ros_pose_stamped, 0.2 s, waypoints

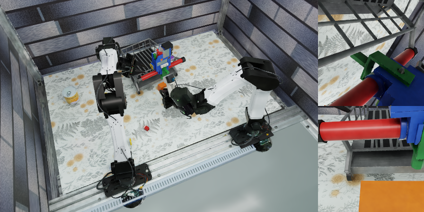R 291 25 125, 92 24 -32, 22 -97 -9, 14. L 409 75 181, -2 -83 -56, 44 -51 74, 22. Camera -344 303 955, 55 -22 -81, -38 -92 0
right_pose: {position: {x: 0.2908, y: 0.0246, z: 0.1248}, orientation: {x: -0.809, y: -0.065, z: -0.576, w: 0.103}}
right_gripper: {position: 0.0137}
left_pose: {position: {x: 0.4090, y: 0.0752, z: 0.1814}, orientation: {x: 0.862, y: 0.196, z: -0.112, w: 0.454}}
left_gripper: {position: 0.0219}

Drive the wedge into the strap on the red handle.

right_pose: {position: {x: 0.3210, y: 0.0488, z: 0.1174}, orientation: {x: -0.806, y: -0.070, z: -0.585, w: 0.059}}
right_gripper: {position: 0.0085}
left_pose: {position: {x: 0.4069, y: 0.0729, z: 0.1836}, orientation: {x: 0.854, y: 0.199, z: -0.134, w: 0.463}}
left_gripper: {position: 0.0217}
